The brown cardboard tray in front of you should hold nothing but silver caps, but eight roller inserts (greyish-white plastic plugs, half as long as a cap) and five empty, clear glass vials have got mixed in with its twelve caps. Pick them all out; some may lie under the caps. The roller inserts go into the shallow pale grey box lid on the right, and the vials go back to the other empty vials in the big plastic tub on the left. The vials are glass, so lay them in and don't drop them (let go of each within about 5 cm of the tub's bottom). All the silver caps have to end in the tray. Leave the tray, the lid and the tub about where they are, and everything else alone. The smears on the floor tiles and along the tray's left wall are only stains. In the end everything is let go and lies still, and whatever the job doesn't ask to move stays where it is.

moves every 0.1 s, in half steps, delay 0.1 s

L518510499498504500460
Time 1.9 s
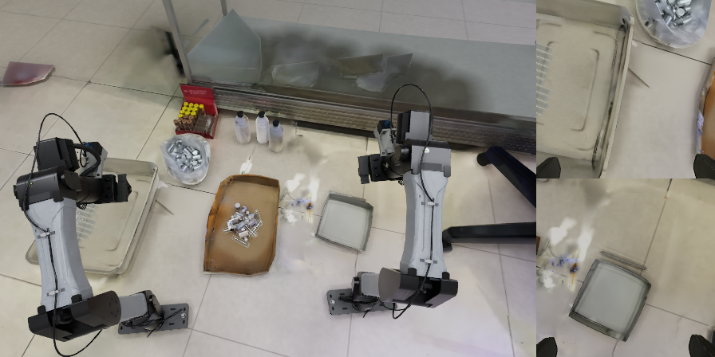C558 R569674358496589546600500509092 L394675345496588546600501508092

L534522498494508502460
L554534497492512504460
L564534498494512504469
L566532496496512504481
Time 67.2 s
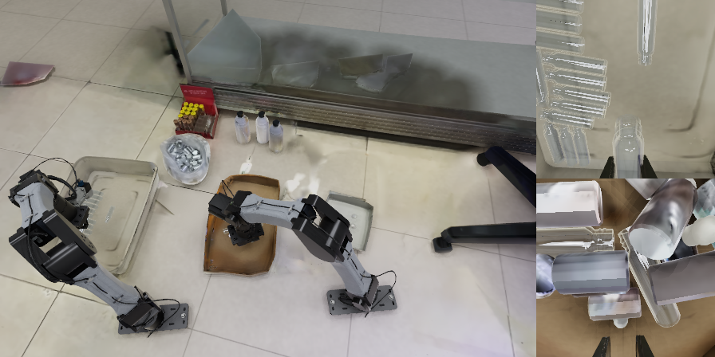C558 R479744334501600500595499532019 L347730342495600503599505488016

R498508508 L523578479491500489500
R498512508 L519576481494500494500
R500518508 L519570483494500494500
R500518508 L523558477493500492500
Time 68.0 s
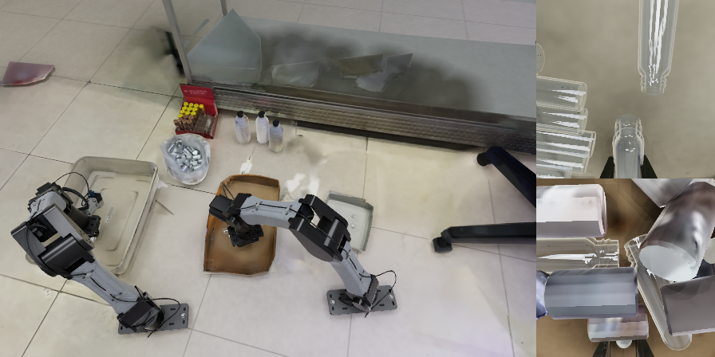C558 R478747335500600501594500533019 L348746342497600502599504487016

R500504506 L519514483494500494514
R500502508 L519514483494500494514
R500502508502498500487 L515492487500502492509
R500502508500498500487 L510466493506504492500
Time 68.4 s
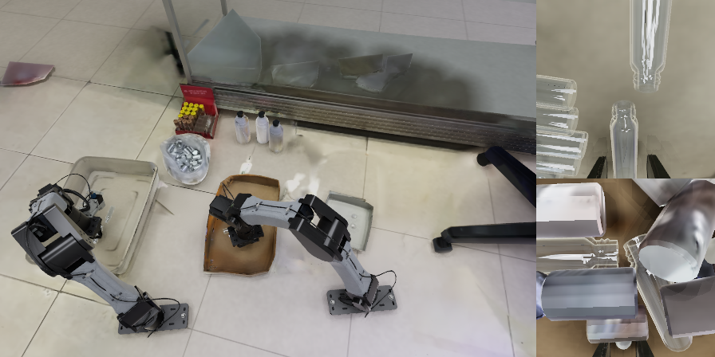C558 R478748335500600501594500533015 L349747341498600501599502487029

R500502506 L506434498515508491500
R498502506 L502406506522510493500
R498500504 L491382519530512498500
R498488504 L502376528534512498500
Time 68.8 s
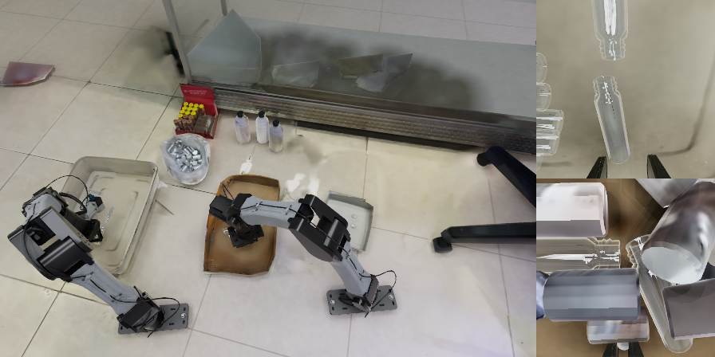C558 R478748335500600501594500534009 L352741337508600501599493485029

R498474504 L518382529534514498500
R498462504 L532390526532514496500
R498436506 L548404527532512496500
R498414506504500506500 L562418528534512496500
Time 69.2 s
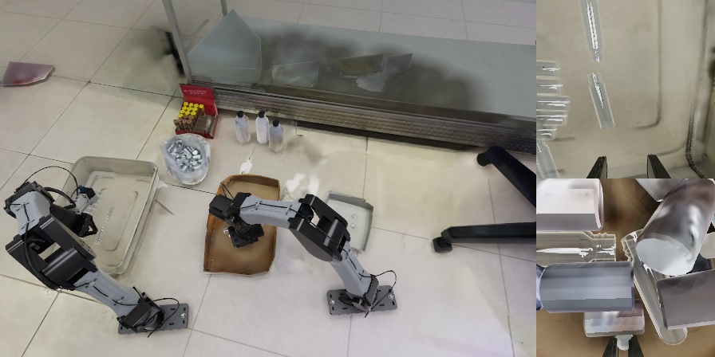C558 R479746334502600499594498534009 L356727339513598513597490479029

R496396508505500508500 L579430525533514492500
R507398514507500512500 L597446520529514488500
R519404519509500517500 L605458518527516488500
R535416520507500512500 L601462516525514488500
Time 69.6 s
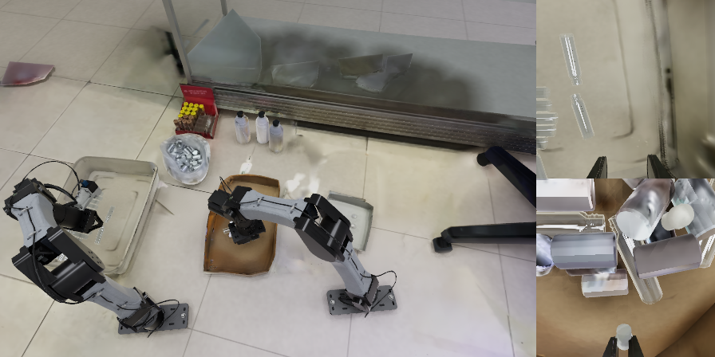C558 R481740334505600498594496535009 L364719341516596525596491474029

R533438510505500508500 L573468515521508491500
R530458500504500504500 L561470516519506491500
R524470495 L557474514517504491500
R524472497 L559474514516504493500
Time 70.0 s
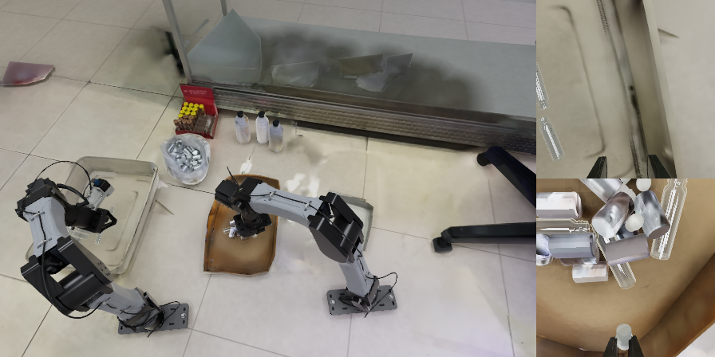C558 R485732337501600500594499534009 L377716342523592531593488466029

R522468499 L551474511516504493500
R520466499504500506500 L545476511512502495500
R516466499504500506500 L538478508510502495500
R512468499 L534480508510502497500
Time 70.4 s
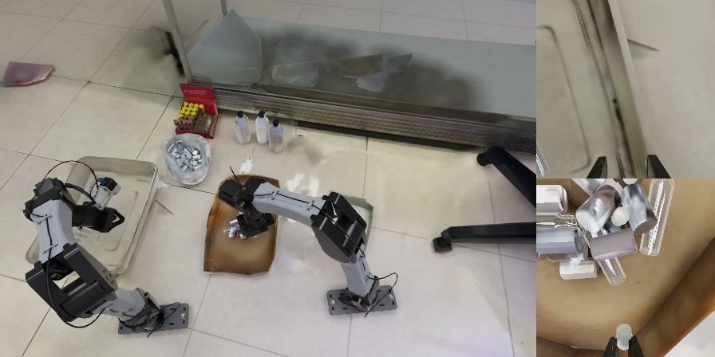C558 R487732337502600499594499534009 L383715343526590535592487464029

R510470497 L532480506510502497500
R508472496 L532480506510502497500
R508472496 L532482506510502497500
R506470496 L528482506510502497500
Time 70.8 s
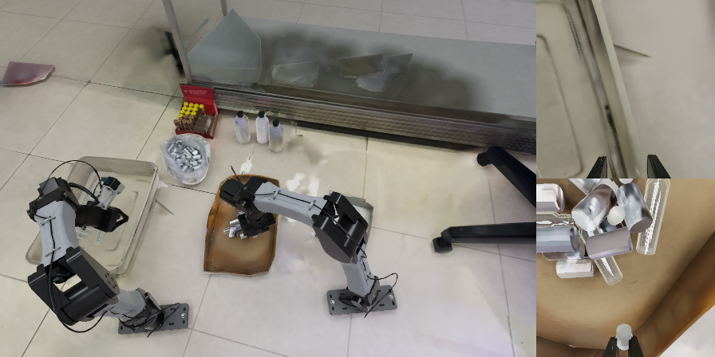C558 R488732337502600499594499535009 L386714343528589537592487463029

R504474498 L524484505508502496500
R504486498 L518484505506500498500
R502498498 L516484505506500498500
R502502498 L514486503506500498500
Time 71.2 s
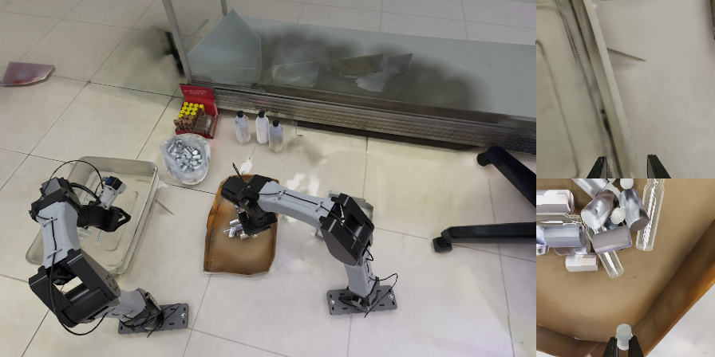C558 R488728337498600501594501534009 L387713344529588538592486462029

L514486503506502500500
L514486503506502500500
L510488503
L506492502
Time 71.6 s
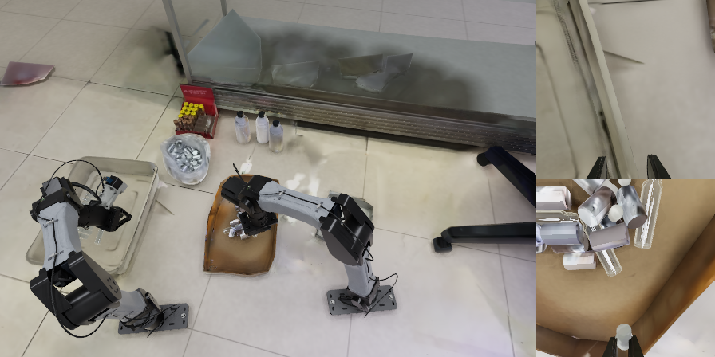C558 R489728337499600501594501534009 L389712344529587540591487461029

L504498502
hold
hold
hold
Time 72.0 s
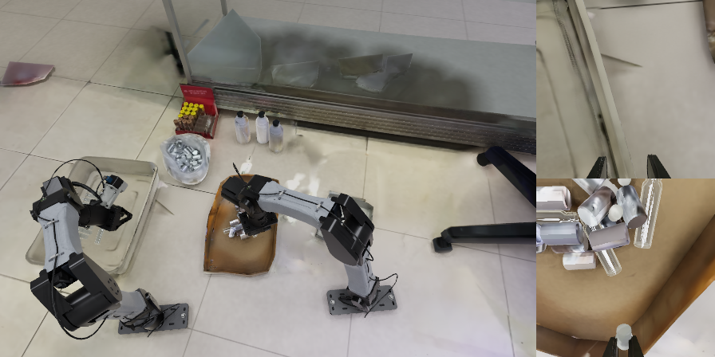C558 R489728337499600501594501534009 L389712344529587540591487461029

hold
R524500501500496498500 L518506499496490500471
R546498501500492498500 L538512496492482500471
R570492504500486500500 L551514493486472499492
R576484507504482502500 L545516491482466501500
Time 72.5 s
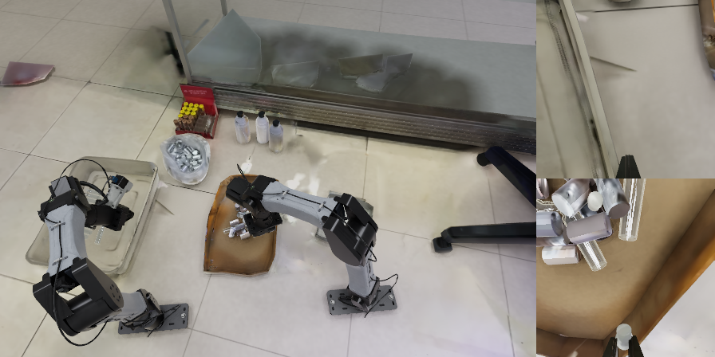C558 R494729337502600499594499535009 L394712345529587541592487463000

R578484509504478504500 L541520490480462501500
R554490507504480504500 L523518491482466501500
R554494509504478502500 L521518491482466503500
R562496508504476502500 L524518493484466505500
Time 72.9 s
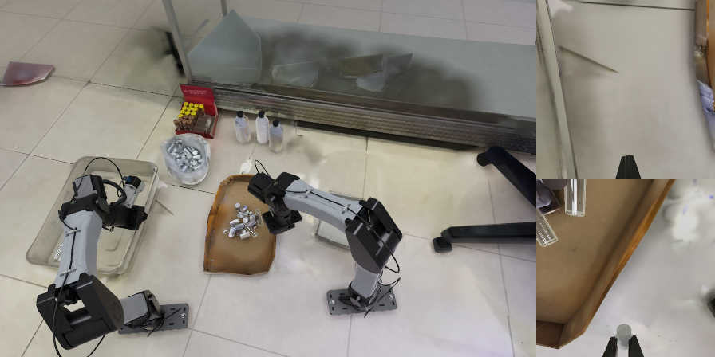C558 R507727337501600499591499540009 L403714344525589538596484476000

R576496509504476502500 L535520492482464505500
R556494509504478502500 L520516493484466505500
R556496509504476502500 L516518495484464505500
R564500508504474500500 L520518497486464505500
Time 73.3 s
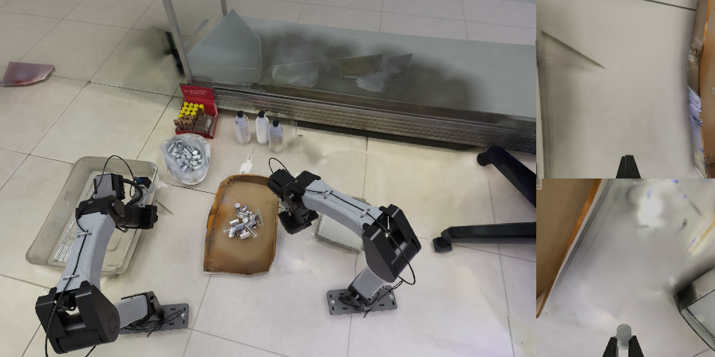C558 R519726338501600499588500547009 L411716344521592535598482488000

R578500509504474500500 L530520496484462505500
R558498510504476502500 L518516495488466507500
R558500510504476500500 L516516497488466507500
R566502508502474500500 L520518497488464507500
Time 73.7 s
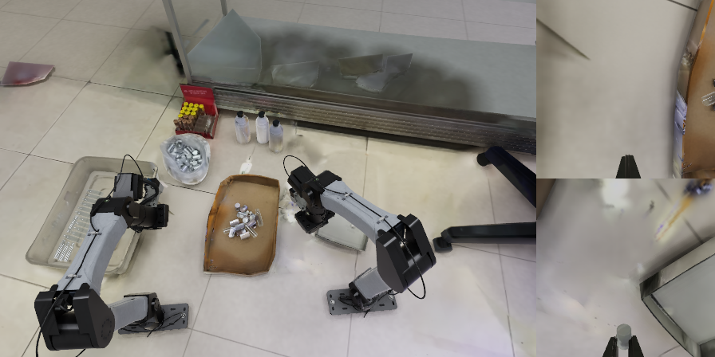C558 R531726339500600499585500553009 L418718343517594531598482501000

R580502507502474500500 L528520498486462507500
R560500506504476500500 L518520499486466507500
R560502504502472498500 L516522501485464509500
R568508504502472498500 L522522503485464509500
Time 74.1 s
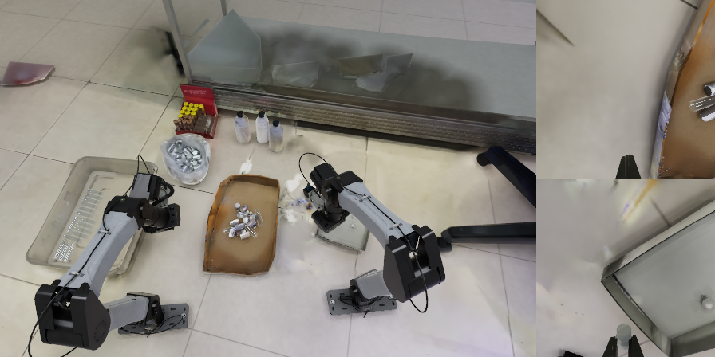C558 R543726340499600500581500559009 L425720342514595527597482514000

R582510505500472498500 L530520504485464509500
R562508504502474498500 L517512509489468509500
R558516506502472498500 L523506513491464509500
R564524508502470498500 L533504516491462509500
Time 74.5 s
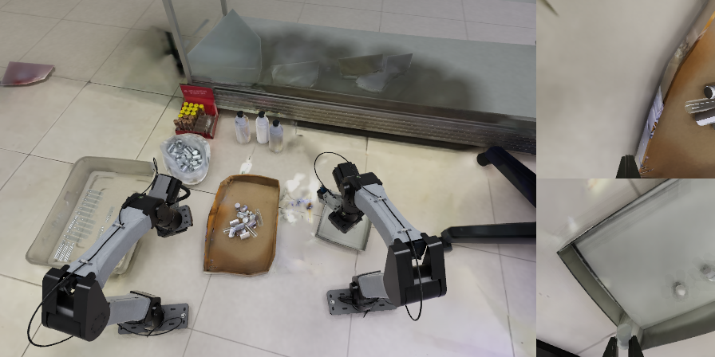C558 R555727340499600500577501564009 L432725340510597520595484527000

R568528508502472498500 L537506514489462509500
R556526507502472498500 L545512513487456509500
R542526505502474498500 L555514513485450509500
R526518506500480498500 L537510514491460509500
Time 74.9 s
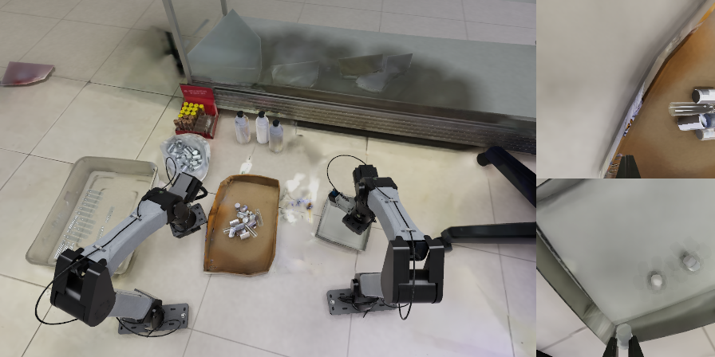C558 R564731340499600501572500569009 L440727340507599514591488540000

R512512503498484498500 L537518514491456509500
R504508504500490498500 L541524515489454509500
R502508504500492498500 L535522516491462509500
R502508504 L523530513491464509500
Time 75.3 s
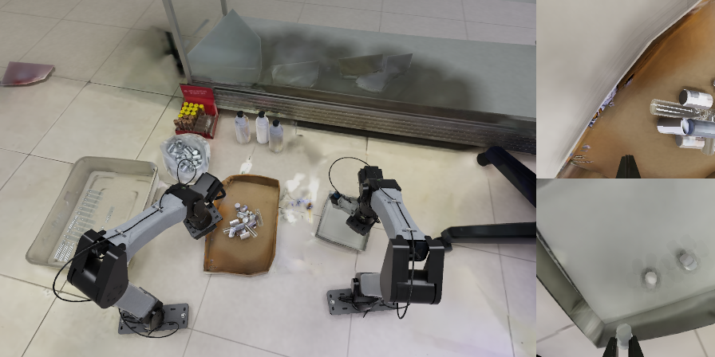C558 R567732340499600501567500574009 L450731340504600506581493558000

R502506504 L519530515494466508500
R502506502 L519534513492470507500
R502506500 L517530513494474506500
R500504500 L515524519498482504500
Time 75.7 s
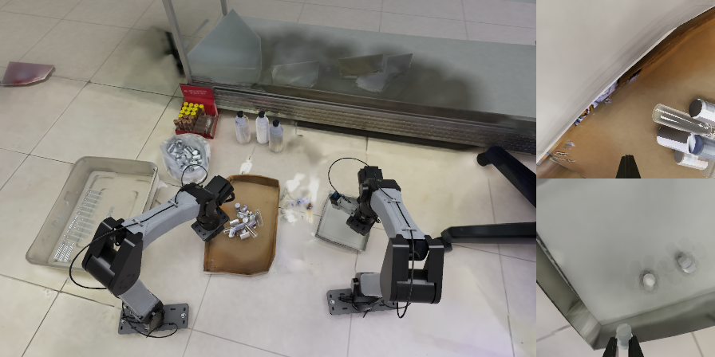C558 R567733341499600502566499575009 L453737339500600499571500570000

L511520519502486504500
L509518519502492504500
L505518514502494504500
L501516512500496504500
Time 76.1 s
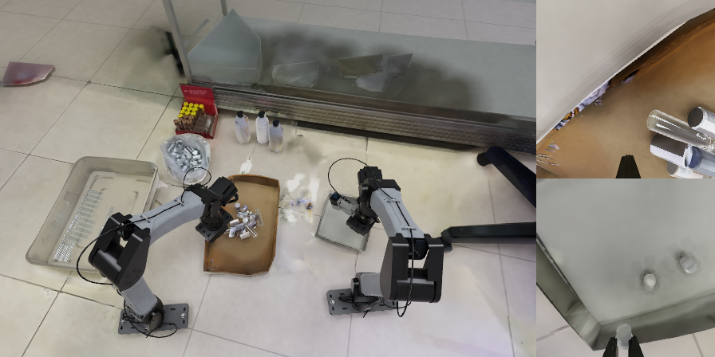C558 R567733341499600501565499576009 L455740340501600498567500574000

L499518510500496506500
L498520508500498506500
L496522508500498508500
L492522505500500508500
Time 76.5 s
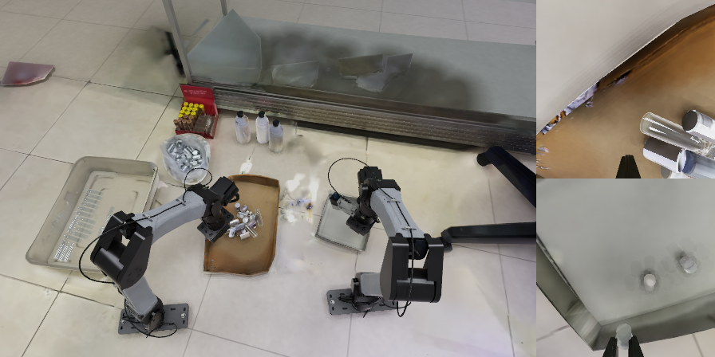C558 R567733341499600501565500576009 L457741341502600499566499575000

L490522503498500508500
L490518501498500508500
L488518499497500510500
L488518499497500510500
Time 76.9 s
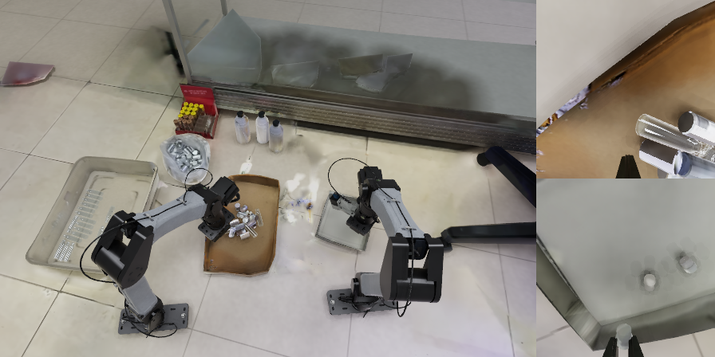C558 R567733341499600501565500576009 L457741341503600500566498575000

L488518499497500510500
L488514501498500508500
L490508503500500506500
L492502504
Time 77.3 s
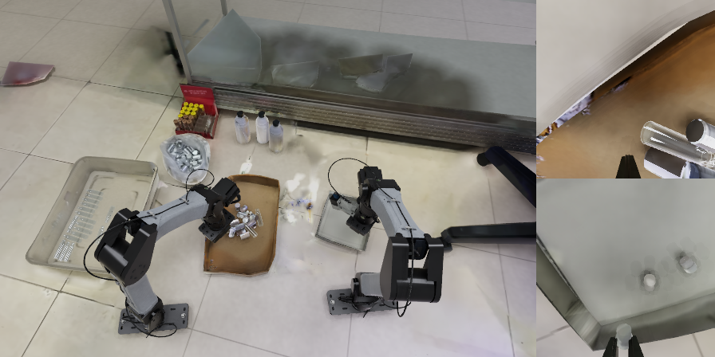C558 R567733341499600501565499576009 L456743341501600498566501575000

L494500502
L496500502
hold
hold
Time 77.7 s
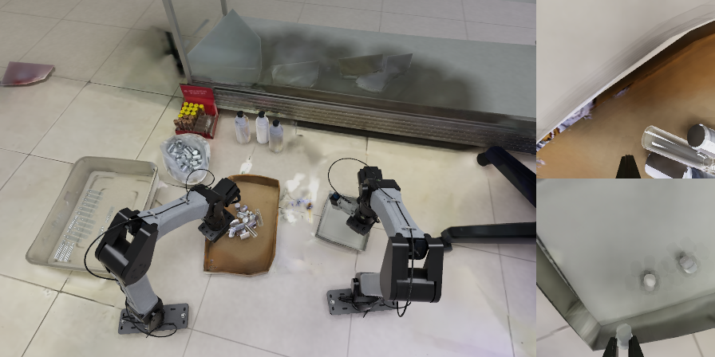C558 R567733341499600501565499576009 L456744341499600498566502575000

hold
R500514500 L496510498
R500528500 L492520496498498502500
R500548496 L492526494
R500560492 L496526498
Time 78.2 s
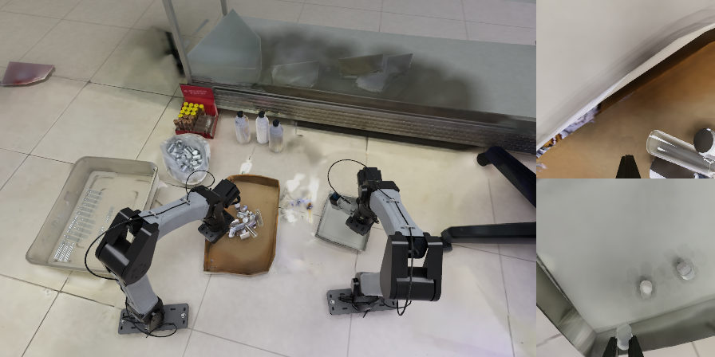C558 R567735342500600503565498576009 L455745341499600498566502575000

R501552490 L500520502
R499538490 L502518506502498498500
R498520494 L504512506
R500508494 L502506504
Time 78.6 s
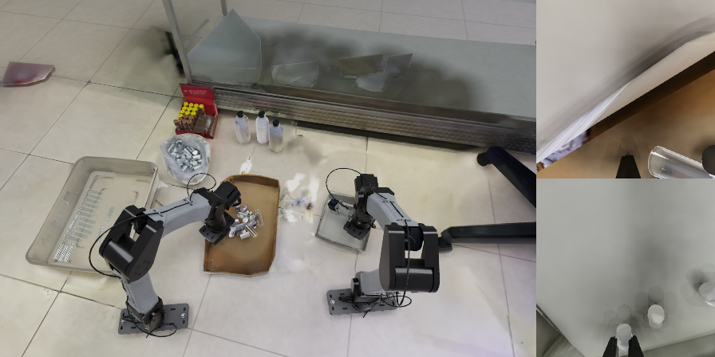C558 R567744342500600502565499576009 L455748341498600498566503575000

R500504494498502500518 L504502506
R500502496498500500518 L507500510
R500480496504506506511 L511498517
R500460496507512512500 L515498521
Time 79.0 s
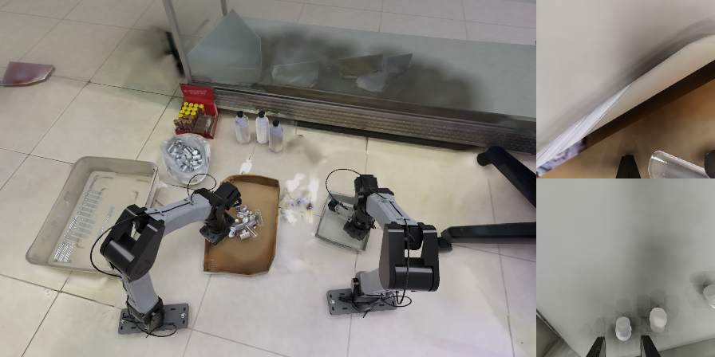C558 R567744341499600502565499576026 L455749341498600497566503575000

R496430500515518521500 L518498525
R491408511524520528500 L520498527
R491416523526518526500 L518498525
R480414527526518528500 L517484521504500496500
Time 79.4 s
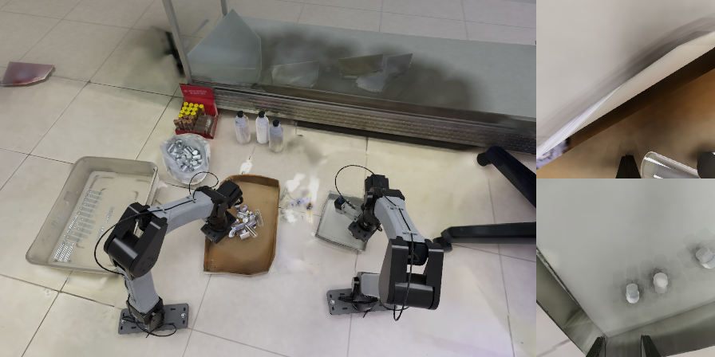C558 R568736339492600505572502569026 L456749342497600496566505575000

R469410518524520530500 L513470517504500496500
R471420518522518525500 L513466515504500496500
R456416523526522528500 L511444513506500496500
R443414521526524532500 L509420513506500494500
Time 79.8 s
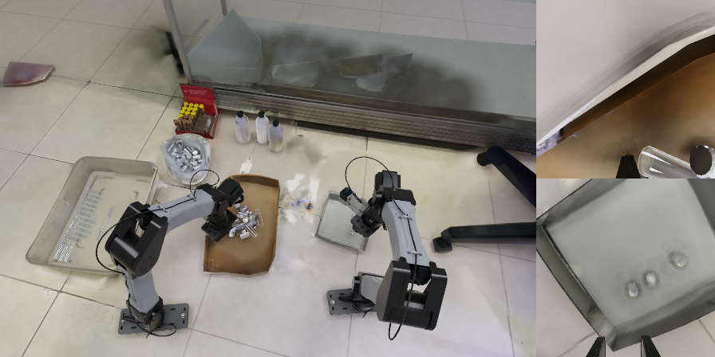C558 R565726340482597516578504563026 L456748342496600495566506575000

R437418518526524532500 L511422517510500493500
R439430518522522529500 L517430523515500491500
R447448513516518525500 L515446519513500491500
R455456513513516521500 L511456515508500493500
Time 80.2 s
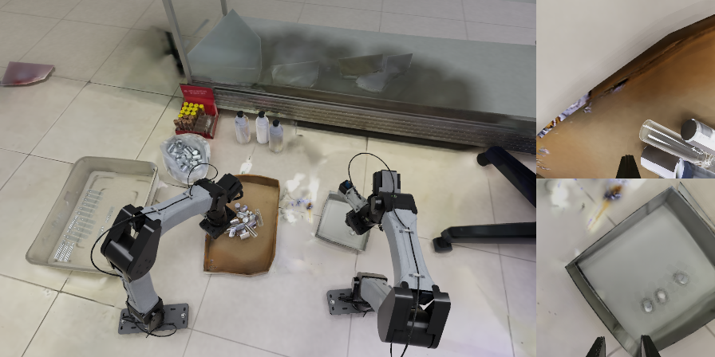C558 R559719341474593527583506556026 L456741342496600495565507575000

R463460512513514519500 L511458515508500493500
R471468510509510515500 L513460517510500493500
R476470507509508513500 L513462515510500493500
R476474507507506512500 L511464515510500493500
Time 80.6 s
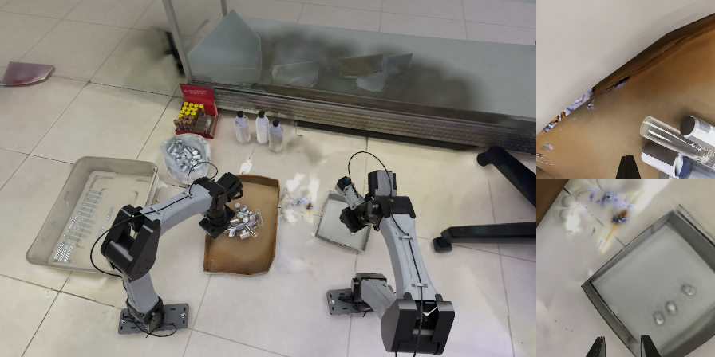C558 R554715343470589534586510550026 L456740342495600494565507575000

R476472507509506513500 L511464515510500493500
R474474504509506513500 L511464517510500493500
R476476503509504511500 L509470515508500493500
R482482501505502508500 L505484508504500496500
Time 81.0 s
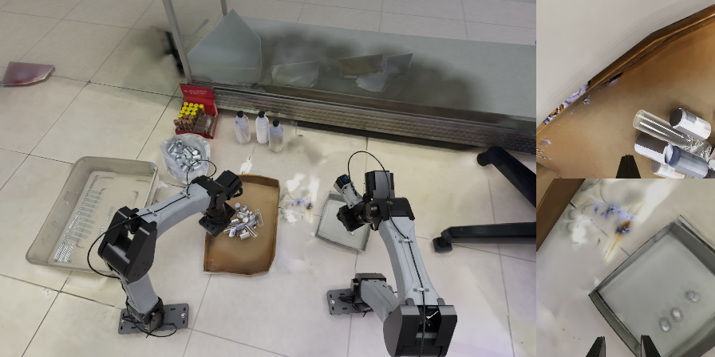C558 R552713344469587537587511547026 L457738343497600497566505575000

R486488499504502506500 L502496500
R488490499502500506500
R490490499
R492490500
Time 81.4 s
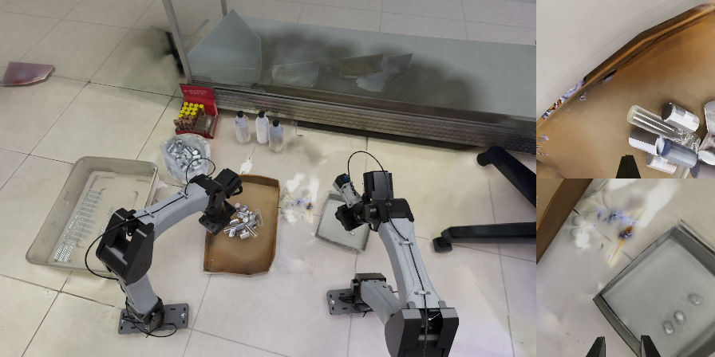C558 R550712344468586539588512546026 L457735344499600499566502575000

R492490500
R492490500
R494492500
R496492500
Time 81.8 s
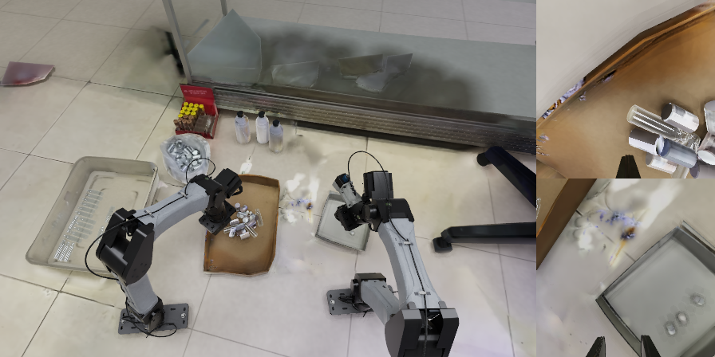C558 R549712344466586539588513546026 L457735344499600499566502575000

R498494500
R500496500
R500496502
hold
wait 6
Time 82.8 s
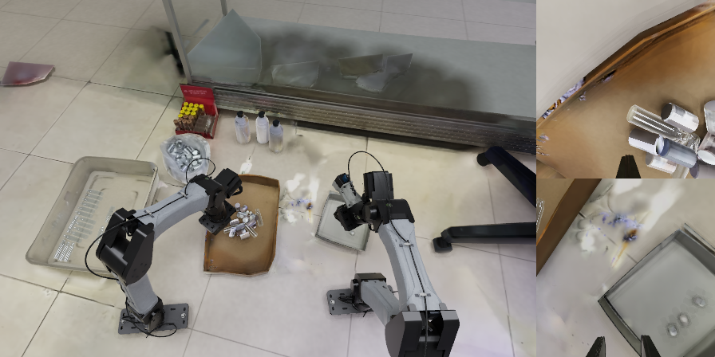C558 R549711344466585539587514547026 L457735344499600499566502575000

hold
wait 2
L500500496500516500500
L498498492500532500500
L497496488500544500500
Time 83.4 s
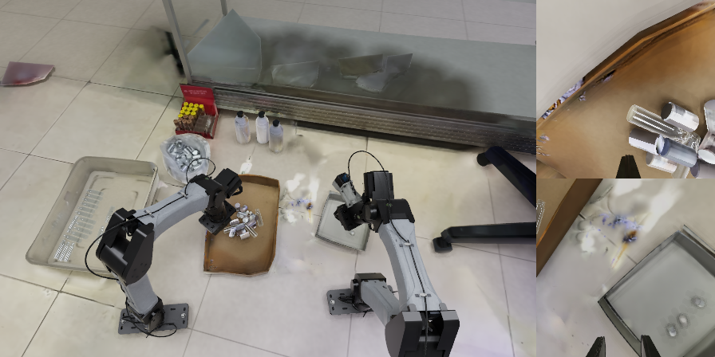C558 R549711344466585540587514547026 L458735344499600499568502574000

L497494486500552500500
L497492482500556500500
L497492480500560500500
L495494478500560500500
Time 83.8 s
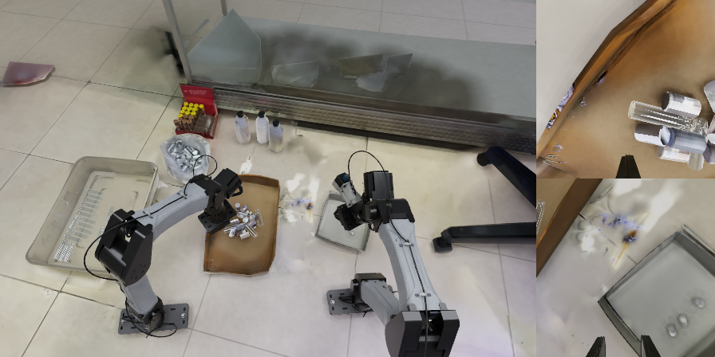C558 R549711344466585539587514547026 L458734343499600499583502556000

L493496476500560500500
L492500473500560502500
L492502471498560502500
L492504471498560502500
